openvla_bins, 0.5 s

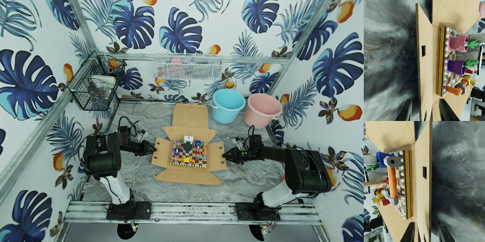R 256 209 885, -76 21 62, 61 54 57, 30. L -171 174 889, 74 28 61, 67 -44 -60, 34. Camera 854, 3 -64 -76

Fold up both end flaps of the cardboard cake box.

127 128 130 128 128 128 83 129 129 129 127 129 128 90
